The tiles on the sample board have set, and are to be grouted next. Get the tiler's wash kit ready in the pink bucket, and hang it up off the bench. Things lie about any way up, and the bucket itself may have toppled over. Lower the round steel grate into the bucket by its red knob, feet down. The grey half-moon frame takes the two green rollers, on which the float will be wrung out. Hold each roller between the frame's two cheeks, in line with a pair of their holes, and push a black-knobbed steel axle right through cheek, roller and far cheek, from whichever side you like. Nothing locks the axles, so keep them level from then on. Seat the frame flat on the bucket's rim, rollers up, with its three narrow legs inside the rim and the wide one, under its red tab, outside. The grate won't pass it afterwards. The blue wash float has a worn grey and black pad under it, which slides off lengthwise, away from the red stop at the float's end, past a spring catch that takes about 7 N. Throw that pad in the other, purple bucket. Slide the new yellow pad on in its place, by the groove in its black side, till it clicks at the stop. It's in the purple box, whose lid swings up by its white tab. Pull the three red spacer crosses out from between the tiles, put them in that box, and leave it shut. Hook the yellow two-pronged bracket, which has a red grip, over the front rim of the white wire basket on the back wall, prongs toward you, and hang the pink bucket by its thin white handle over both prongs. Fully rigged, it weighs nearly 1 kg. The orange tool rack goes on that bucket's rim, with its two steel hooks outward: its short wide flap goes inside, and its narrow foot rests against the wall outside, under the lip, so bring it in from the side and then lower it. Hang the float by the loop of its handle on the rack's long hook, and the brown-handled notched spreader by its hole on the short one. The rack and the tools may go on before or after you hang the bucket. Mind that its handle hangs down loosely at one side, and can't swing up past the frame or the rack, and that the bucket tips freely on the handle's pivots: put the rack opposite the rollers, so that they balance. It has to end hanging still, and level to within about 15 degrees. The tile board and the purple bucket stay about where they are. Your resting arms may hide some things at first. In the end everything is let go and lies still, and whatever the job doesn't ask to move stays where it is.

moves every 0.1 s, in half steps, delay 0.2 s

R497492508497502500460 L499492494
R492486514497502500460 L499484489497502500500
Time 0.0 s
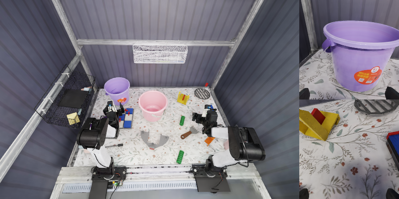C550 R597704385501553584599512491093 L434684393476507597597495524093

R483470528492508501460 L501478476490504500500
R478454541489512501479 L503470464487506500500
R473442547482518504488 L503474454480508500500
R474442543475522503500 L505490448472508501500
R474448536468526503500 L508500445464510500500
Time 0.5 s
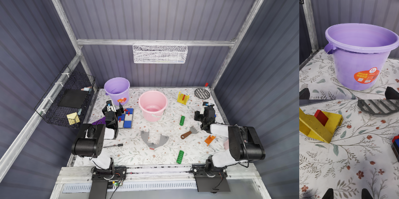C550 R593698391502558582599512488033 L434677388477509597597495523093

R476458527460528502500 L510506445463510499500
R478472521455530503500 L509512443460512499500
R479476517453530501500 L509510443460512499500
R479482514454528500500 L509500443460512499500
R477486513454528500500 L511494440460512499500
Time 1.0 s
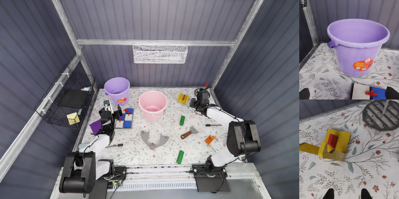C550 R586684402509568573596513476033 L435673378482523596598498519093

R478498508456526498500 L512492433459514501500
R479506507457526497500 L511494427457514499500
R483522502460524496500 L512494420454514500500
R487530500462522496500 L514492414454514500500
R495540496470520497500 L515490410454516500500
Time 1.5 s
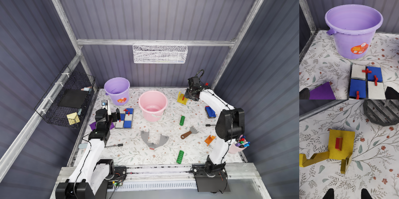C550 R578679411515582555592508462033 L436668368488541591599500513093

R501542498475516496500 L514492407453516499500
R505532494484512495500 L511500427463512499500
R508524499491508495500 L513502431466512498500
R510518503495506496500 L512502436467512500500
R513518510498506496500 L510488439473510499500
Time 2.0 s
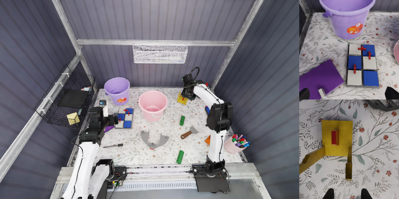C550 R576687413519590540589502453033 L438664354495562579600502504093

R511516509498504496500 L506486457483508499500
R508512509 L507492462483506499500
R507506508 L507494465486506499500
R508506506 L507484468488506499500
R509508505 L506482469491506498500
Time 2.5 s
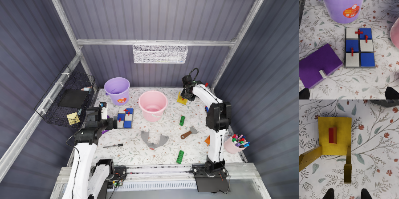C550 R576689413520590539588501453033 L439662346498571570600502501093

R510512503 L507484472491506498500
R510512500497504495500 L504486478494504498500
R511512499497504495500 L505488481493504499500
R511510499497504495500 L503488480493504499500
R511510499497504495500 L504488482496504499500
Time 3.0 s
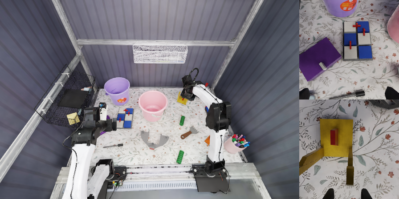C550 R576689414519590540588502453033 L440660342500574567600502498093

R511510499497504495500 L503488487
R511510499497504495500 L503490490
R511510499497502495500 L502488494
R508508499 L502486494
R508502499 L501486496
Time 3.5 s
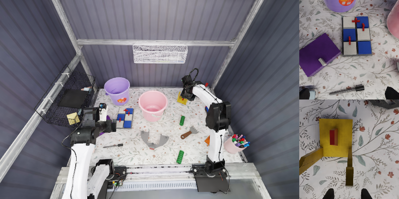C550 R576689414520590540588501453033 L440661340501577564600502497093

R507498501 L501486496
R506500499 L502486497
R506498499 L502484497
R506498499 L502484497
R506498499 L502486497
R506498499 L502486497
R506498499 L502486497
R506498499 L502486497
R506498499 L502486497
R504498501 L502486497
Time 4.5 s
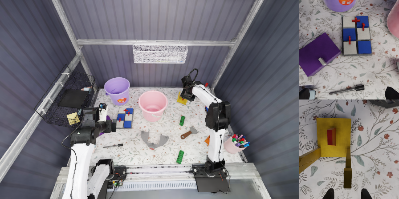C550 R577690414521590539588500453033 L440661340501577564600502497093

R503498502 L501490498
R503498502 L501496498
R503498502
R503498502
R503504505
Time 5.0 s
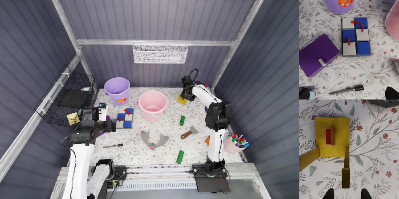C550 R577690414522590538588499453033 L440659340501576565600501496093

R505510509502502501500
R508524519
R509536527500502503500
R509544530
R507540531
R502524527506500505500
R499516524508498506500
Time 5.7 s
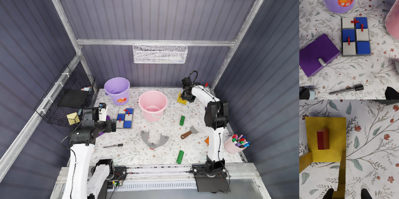C550 R580697416523591535587497451033 L440659340501576564600501496093

R497516520506498505500
R496522518503496505500
R497524510
R497526508
R497524508
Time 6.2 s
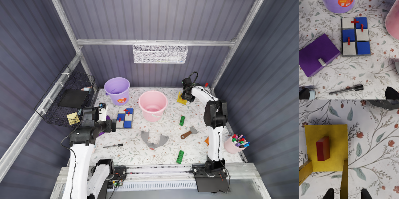C550 R581700419523590538586499449033 L440659340501576565600501496093

R497524508
R496526505
R498524503
R496518502
R494516501
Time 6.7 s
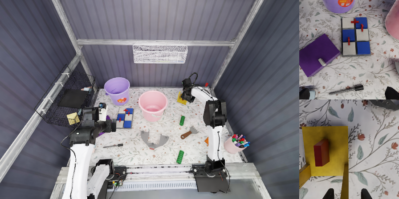C550 R581702421523590538586500449033 L440659340501576565600501496093

R493514499
R494516498
R496512499
R496510499
R496508499
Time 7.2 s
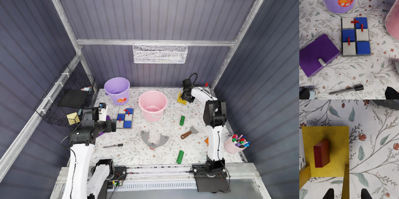C550 R581703421522590539587500450033 L440659340501576565600501496093

R496508499
R497508500
R497508500
R496508499
R497508500
R496508499
R497508500
R496508499
R496508499
R497508500
R496508499
R496508499
R497508500
R497508500
R496508499
R496506499
R497506500
R496506499
R496506499
R497506500499498502468
R496506499499498502468
R496506499499498502488
R497508498497498500493
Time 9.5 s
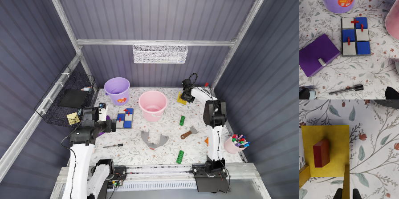C550 R581703421522590539587500450008 L440659340501576565600501496093

R497508498499498502493
R497508498499498502493
R497492500
R496478502502498501493
R496450502
R495424503506498502493
R492404504512496501493
R488396499518494499493
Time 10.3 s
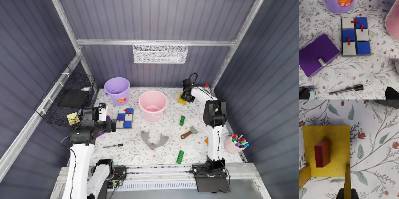C550 R581702420522590537587499450008 L440659340501576565600501496093

R486386492531490496493
R487364495545486495493
R485354493557484492493
R479352504567482489493
R477356507570482489493
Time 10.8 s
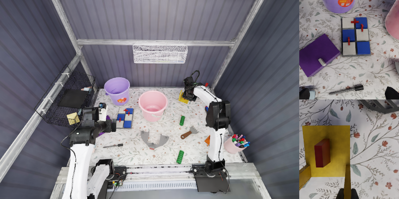C550 R582693416522588542588500453008 L440659340501576565600501496093

R478358508573482488493
R477352510574482490493
R478344508576484491493
R473334512579484490493
R479356517565488495493
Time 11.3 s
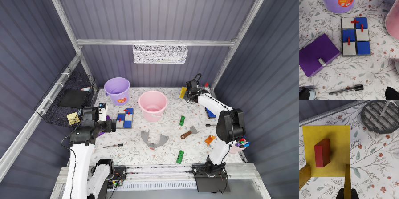C550 R579680411521572566594504465008 L440659340501576565600501496093

R477356513565488495493
R477352510565488495493
R472346501569486493493
R475358503560488498493
R477352507561488500493
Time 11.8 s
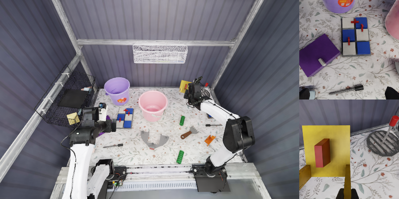C550 R576667410518551584597505476008 L440659340501576565600501496093

R477350507561488500493
R473354509561488497493
R469356511561486497493
R470352512561486500493
R473354515560486501493
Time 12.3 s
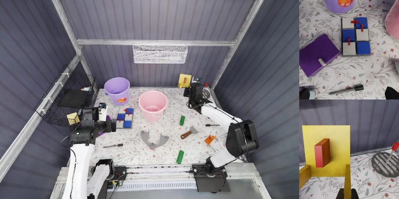C550 R573656412514532594599504484008 L440659340501576565600501496093

R474362517557486502493
R475370519554486502493
R476380524550486501493
R475382526549486503493
R473376525549486503493
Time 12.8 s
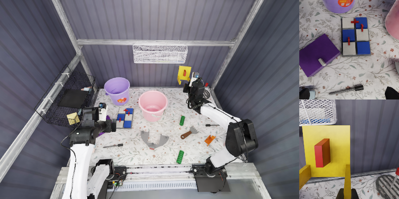C550 R570645416510513599599502490008 L440659340501576565600501496093

R480372522552486502493
R484372520552488502493
R487374520550488504493
R485378519549488503493
R485378519549488503493
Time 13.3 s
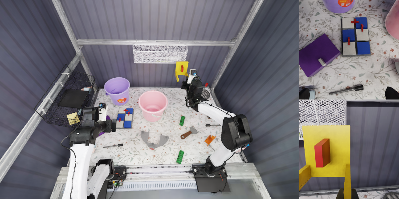C550 R567639424504501600600499496008 L440659340501576565600501496093

R487382513548488504493
R487386510546488503493
R492392501540490504493
R491396495538490504493
R493404489535492504493
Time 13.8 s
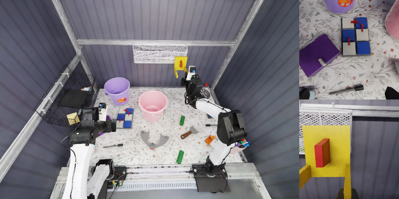C550 R565635430500491600600498500008 L440659340501576565600501496093

R494412488532494505493
R497416488529494505493
R497418488528494507493
R497418488528494507493
R495418486528496507493
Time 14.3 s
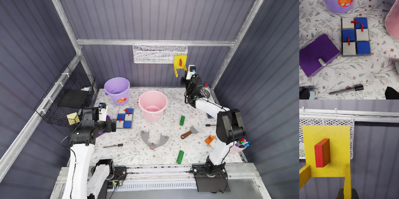C550 R565634430498488599600497501008 L440659340501576565600501496093

R495418486528496507493
R497416485528496507493
R497416485528496507493
R497416485528496507493
R497416485528496507493
R497416485528496507493
R497422485526496505493
R498436486522496504493
R499456489515496504493
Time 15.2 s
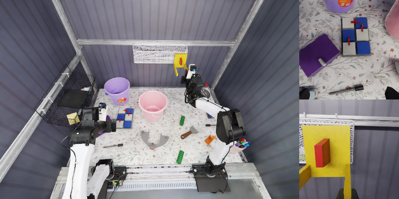C550 R564629430498483598600498502008 L440659340501576565600501496093

R499468489510498503493
R500472490509498502493
R500472490509498502493
R500472490509498502493
R502472491509498502493
R502474491509500502493
R502474491507500501493
R502474491506500502493
R502474491506500502493
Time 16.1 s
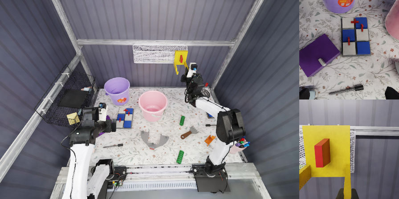C550 R564627430497479598600499503008 L440659340501576565600501496093

R502476491506500502493
R502478491506500502493
R502478491506500502493
R502478491506500502493
R502478491506500502493
R502478491506500502493
R502478491506500502493
R502478491506500502493
R502480491
R502482494
R502484494
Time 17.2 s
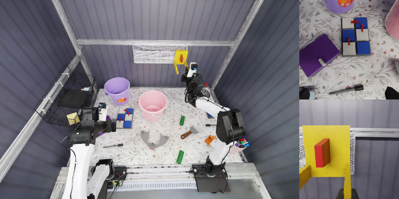C550 R564626430497478598600499503008 L440659340501576565600501496093

R502486494
R502490494
R502490494
R502490494
R502490494
R501490496
R501492496
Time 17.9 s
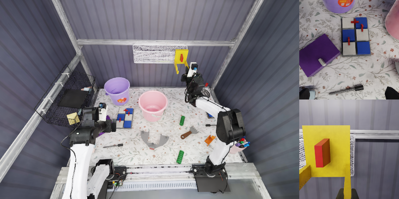C550 R564625429497477597600499503008 L440659340501576565600501496093

R500496497
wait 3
R500502503
R499500504
R499500512
R498500519
R496506525
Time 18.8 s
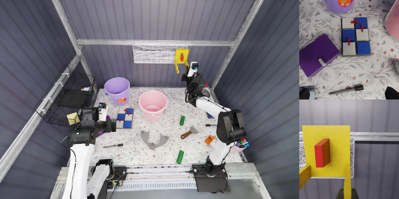C550 R564623429497476597600500503008 L440659340501576565600501496093

R495520532
R494538536491500498493
R492552542487500497493
R494560543487500497493
R495558539487500497493
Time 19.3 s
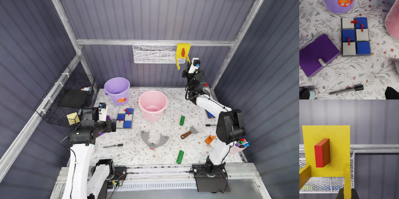C550 R564616430497470595600501503008 L440659340501576565600501496093

R496554535487500497493
R497552530487500497493
R498548529487500497493
R498552529487500497493
R498554529487500497493
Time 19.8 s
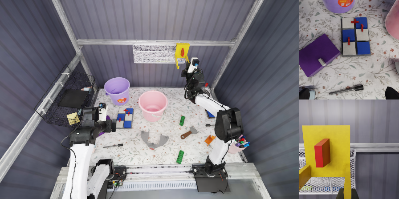C550 R563616432497470595600501503008 L440659340501576565600501496093

R498556529487500497493
R498556529487500497493
R499556527487500497493
R499554527487500497493
R499554527487500497493
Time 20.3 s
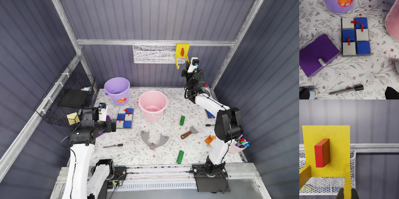C550 R563616432498470595600501503008 L440659340501576565600501496093

R499554527487500497493
R499554527487500497493
R499554527487500497493
R497550523487500497493
R498534516490500500493
R496512505
hold
R498496499
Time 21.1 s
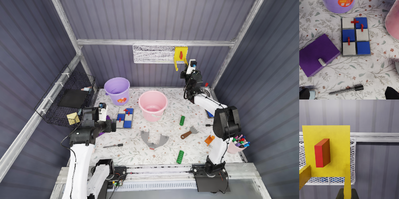C550 R563624435498476597600500502008 L440659340501576565600501496093

R498496499
R498496499
R498496499
R498496499
R498496499
R498496499
R498496499
hold
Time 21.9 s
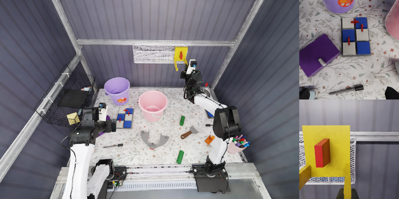C550 R563624435498476597600500503008 L440659340501576565600501496093

hold
R500500500
R500504500
R500510500
R499518502
R499526502
R500534503
R500534503
R499540502
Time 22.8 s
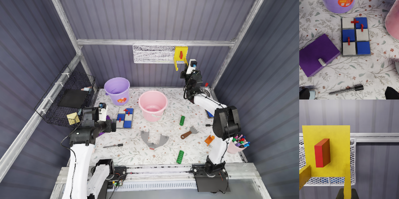C550 R563623435498475597600501503008 L440659340501576565600501496093

R500542500
R500542500
R500544500
R500544500
R500538500
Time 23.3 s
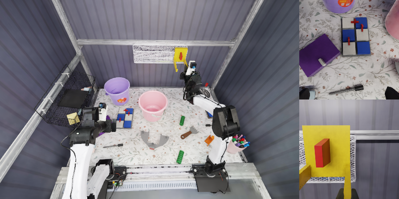C550 R563626436498474597600501503008 L440659340501576565600501496093

R500534500
R500534500
R500534500
R500534500
R501532498
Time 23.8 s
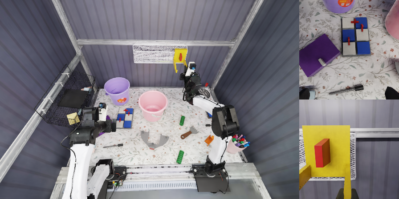C550 R563627436498474596600501503008 L440659340501576565600501496093

R501532498
R500532497494500498493
R500532497494500498493
R501532498494500498493
R501532498494500498493
R500532497494500498493
R501532498494500498493
R501532498494500498493
R500532497494500498493
R500532497494500498493
R501532498494500498493
R500532497494500498493
R500532497494500498493
R501532498494500498493
R501532498494500498493
R500532497494500498493
R500532497494500498493
R501532498494500498493
R501532498494500498493
R500532497494500498493
R500536497495500496493
R500538497
R500538497495500496493
R500538497492500497493
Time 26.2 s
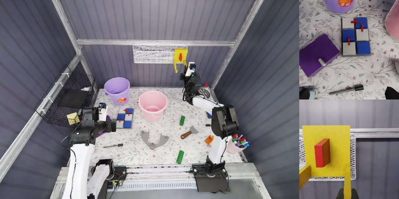C550 R563628436498473596600502503008 L440659340501576565600501496093

R500538497492500497493
R500536497492500497493
R500536497492500497493
R500538497492500497493
R500538497492500497493
R500538497492500497493
R500538497492500497493
R500538497492500497493
R500538497492500497493
R500538497492500497493
R500538497492500497493
R501538498492500497493
R500538497492500497493
R500538497492500497493
R500538497492500497493
R500538497492500497493
R500538497492500497493
R500538497492500497493
R500538497492500497493
R501538498492500497493
R500538497492500497493
R500532497492500497493
R501526496494500498493
R501510493497500498493
R503494490
R503484487
R503476487500500497493
R503470487
R501464486
R501456486
R501450486
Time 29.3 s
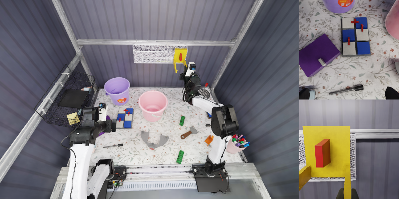C550 R563627436498472596600502503008 L440659340501576565600501496093

R502442484
R504436482
R505436481506500499493
R505440481507500501493
R504452482506500499493
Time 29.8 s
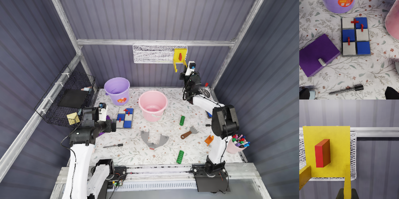C550 R563627437498475597600501503008 L440659340501576565600501496093

R501460486
R503468487504500498493
R501468488
R501468488
R501468488
R504468488
R501468488
R501468488
R501468488
R501468488
R501468488
R501468488
R501470488
R501470488
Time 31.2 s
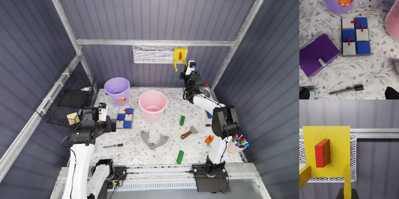C550 R563626437498476597600501503008 L440659340501576565600501496093

R501470488
R501468488
R501470488
R501472488
R502478491
R501484493
R499484494
R499484494
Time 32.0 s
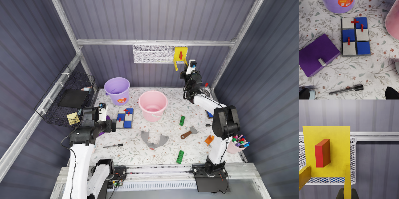C550 R563624436498475597600501503008 L440659340501576565600501496093

R501484493
R502484494
R502484494
R499484494
R499484494
R499484494
R502484494
R502484494
R499486494
R499488494
R498488496
R501488496
R501490496
R501490496
R498490496
R498490496
R499490494
R501490496
R501490496
R501490496
R498490496
R498490496
R498490496
R501490496
R500492497
R500492497
R500494497
R501496498
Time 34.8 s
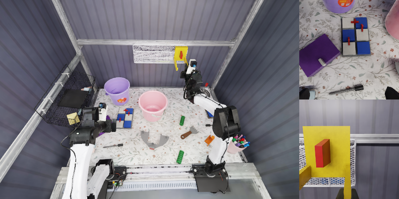C550 R563623435498474597600501503008 L440659340501576565600501496093

hold
R500500500
R499504502
R499506502
R499510502
R499510502
R498510503
R498510503
R498510503
R498510503
R498510503
R498510503
R498512503
R498514503
R499516504
R499518504
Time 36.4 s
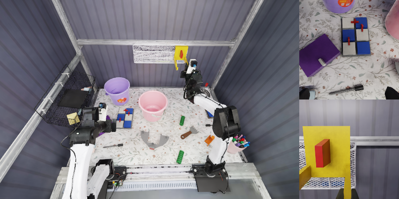C550 R563621435497472596600501503008 L440659340501576565600501496093

R499518504
R499520504
R499520504
R499520504
R498520506494500498493
R498520506493500499493
R498520506494500498493
R499520504494500498493
R499520504494500498493
R498520506493500499493
R499520504493500499493
R499520504493500499493
R498526506493500499493
R498530509491500498493
R498536509488500499493
R497540510488500499493
R497540510488500499493
R497540510488500499493
R498540509488500499493
R498540509488500499493
R498532509491500498493
R498522506493500499493
R499514504496500499493
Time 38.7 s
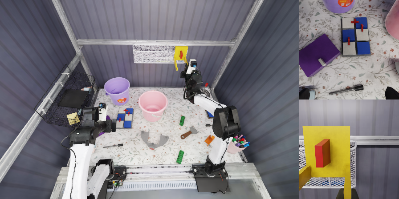C550 R563622435497473596600501503008 L440659340501576565600501496093

R499510504
R499510504
R499510504
R499510504
R499510504
R499508504
R500506503
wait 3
